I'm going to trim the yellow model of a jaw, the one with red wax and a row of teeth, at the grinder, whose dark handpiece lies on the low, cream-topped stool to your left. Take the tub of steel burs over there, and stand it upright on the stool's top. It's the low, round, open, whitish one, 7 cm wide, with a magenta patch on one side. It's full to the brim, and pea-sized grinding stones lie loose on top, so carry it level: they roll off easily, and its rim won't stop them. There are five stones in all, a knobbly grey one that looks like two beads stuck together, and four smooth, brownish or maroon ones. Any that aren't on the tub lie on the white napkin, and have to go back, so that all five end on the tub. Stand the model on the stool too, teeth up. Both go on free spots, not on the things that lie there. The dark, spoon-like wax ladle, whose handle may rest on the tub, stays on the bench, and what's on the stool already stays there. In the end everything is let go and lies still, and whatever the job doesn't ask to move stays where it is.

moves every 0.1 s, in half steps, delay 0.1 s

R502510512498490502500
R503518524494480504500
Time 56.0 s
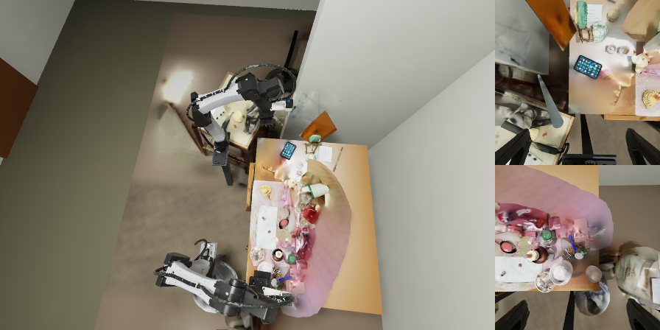C570 R519731212550586496494499400093 L530734390545589498494501400093

R505532540492466506491
R504538552488456508491
R502538554486450506489
R502532556484448503494
R502530552484448503492
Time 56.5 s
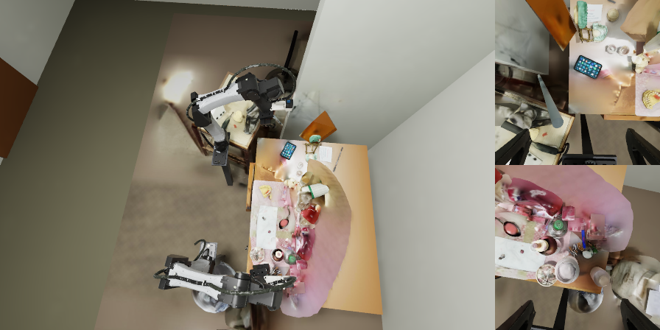C570 R521739220545589502514495401082 L530734390545589498494501400093

R502528552484446503494
R500530550484446503492
R500534548484446505495
R502538548484446507492
R504540546484446509494
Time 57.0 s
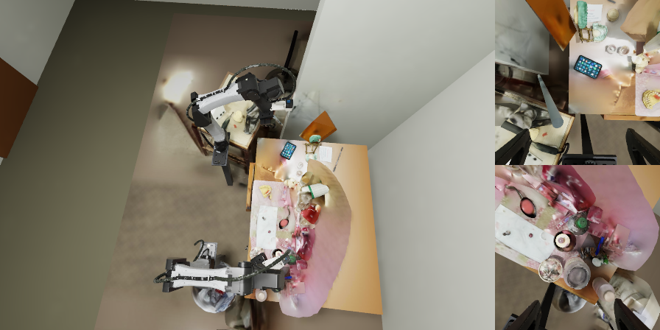C570 R521746232539591509549487414069 L530734390545589498494501400093

R504544546484446511492
R502544546484446511495
R500542546484446511493
R498542546486446512495
R498544546486446512492
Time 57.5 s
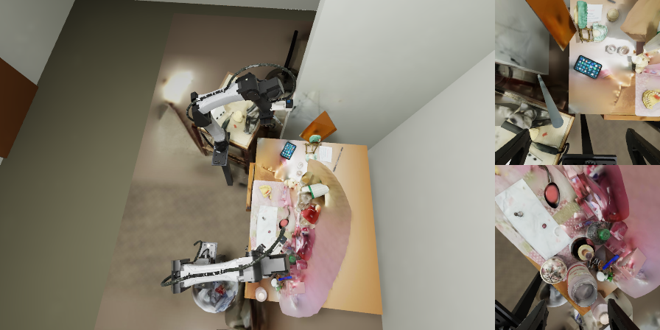C570 R523753242530595512576484437057 L530734390545589498494501400093

R498544546484444511494
R496546548484444511492
R496544546484444511495
R496544546484446511492
R496544544484446513494
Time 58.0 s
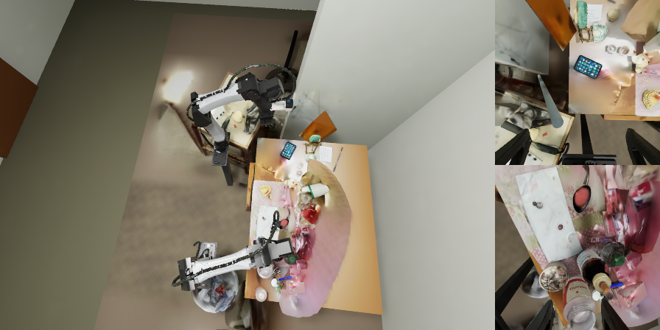C570 R524761252520597513594485468045 L530734390545589498494501400093

R498546546484444513492
R498544546486444512495
R502546546486444510492
R504548544486444508495
R507558540486444510493
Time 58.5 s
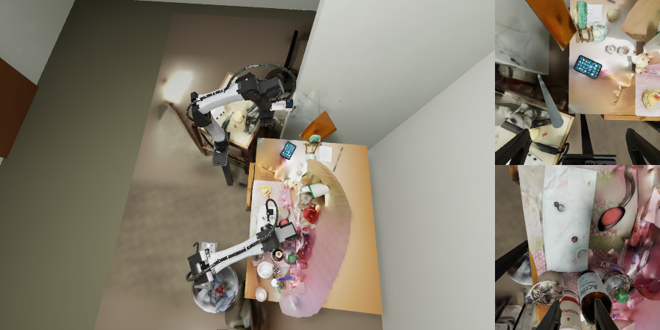C570 R525772263509599508599490503032 L530734390545589498494501400093

R507566534486446510500
R505548522490460508500
R504544514492466506500
R500544506492472506500
R496548504492474508500
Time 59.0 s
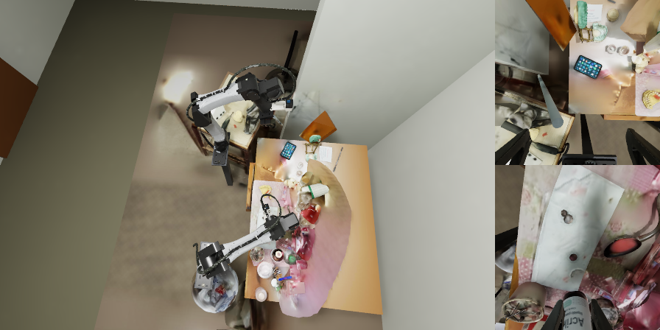C570 R527782269505600504595494530027 L530734390545589498494501400093

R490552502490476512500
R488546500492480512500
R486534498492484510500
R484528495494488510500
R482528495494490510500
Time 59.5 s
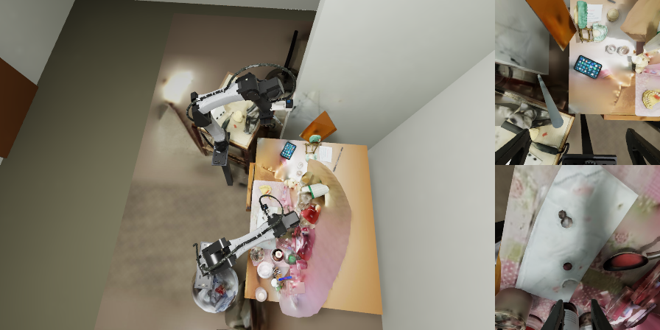C570 R529789270504600502591495540027 L530734390545589498494501400093

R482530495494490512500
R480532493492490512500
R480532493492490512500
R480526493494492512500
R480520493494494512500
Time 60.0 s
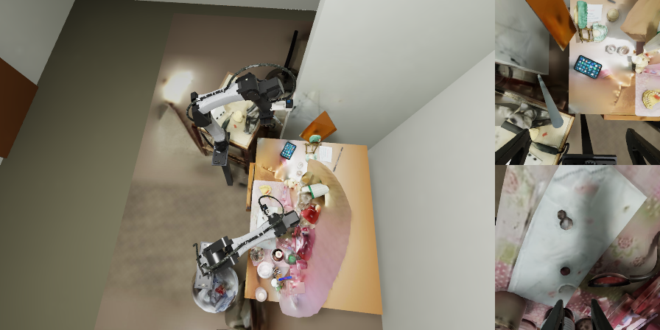C570 R530792270504600501590496544027 L530734390545589498494501400093

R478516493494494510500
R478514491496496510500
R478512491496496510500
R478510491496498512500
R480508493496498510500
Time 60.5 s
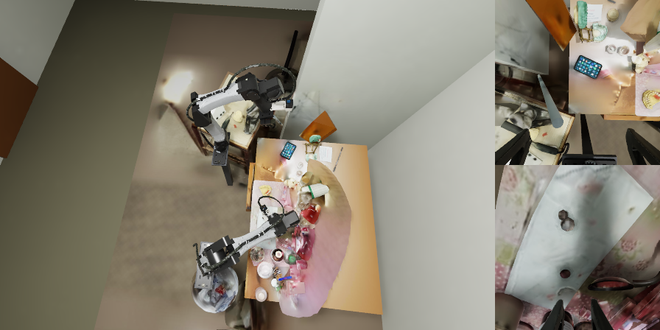C570 R529794270504600500589497546027 L530734390545589498494501400093

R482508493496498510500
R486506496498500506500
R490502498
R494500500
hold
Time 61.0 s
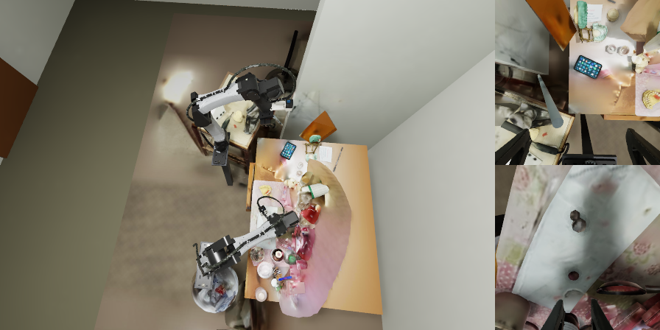C570 R527795269500600499588501547027 L530734390545589498494501400093

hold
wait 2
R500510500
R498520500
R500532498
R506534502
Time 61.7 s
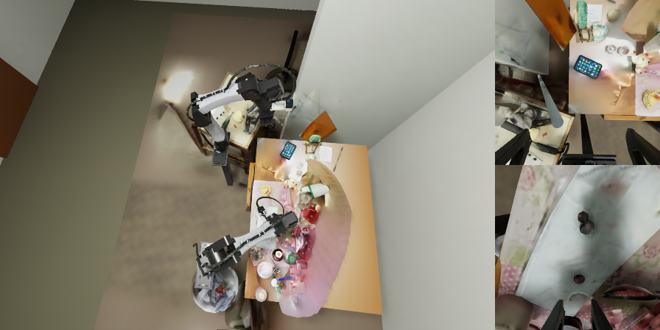C570 R526796269498600498588503547027 L530734390545589498494501400093

R512532504
R514528504
R514526504
R512524502
R512522502
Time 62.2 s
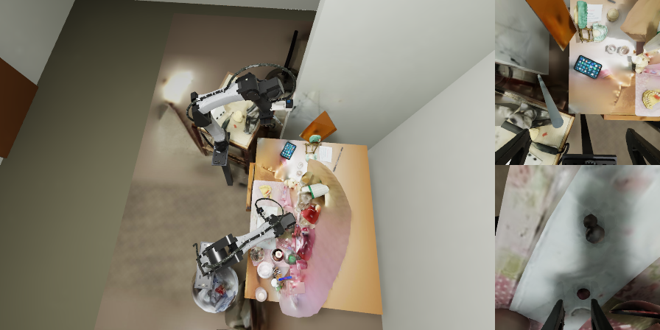C570 R525801268498600498588503547027 L530734390545589498494501400093

R512518502
R512516502
R512516502
R510514502
R510510502
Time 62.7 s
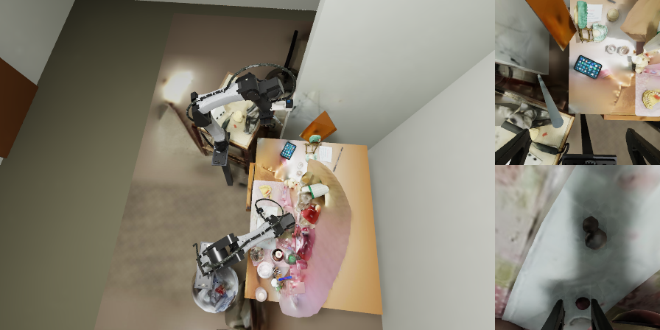C570 R525804268499600498588502547027 L530734390545589498494501400093

R510508502
R508506502
R508506500
R508506500
R506504500
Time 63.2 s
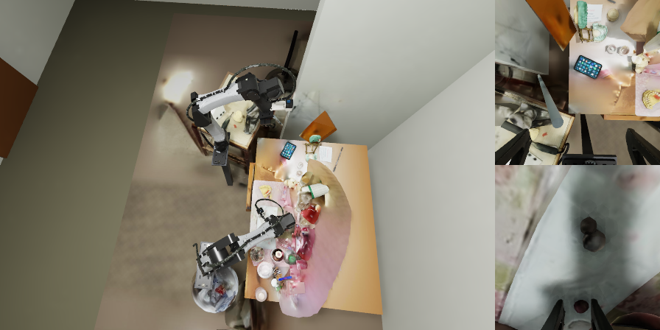C570 R525805269499600498588501547027 L530734390545589498494501400093

R504504502
hold
hold
hold
hold
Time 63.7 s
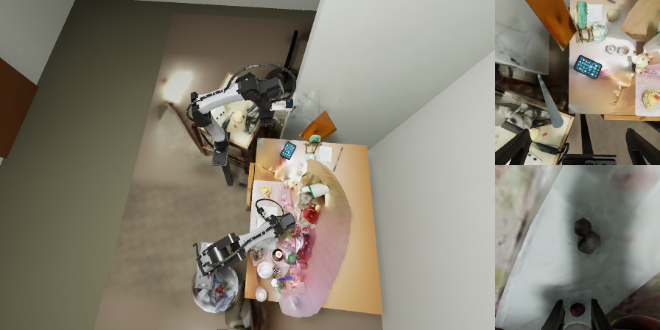C570 R526806269500600499588501547027 L530734390545589498494501400093

R500500498500500502495
R500500498500500502495
R500498500500500502494
R500498498500500500494
R500498498498500500494
R500498498498500500494
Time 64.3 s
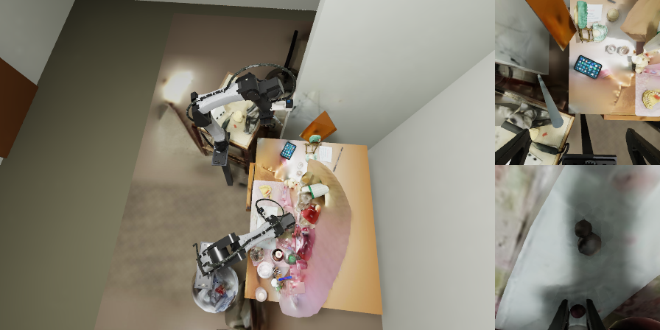C570 R526806269500600499588501547018 L530734390545589498494501400093

R500498498498500500494
R500498498498500500495
R500498498498500500495
R500498498500500500495
R500498498500500500495
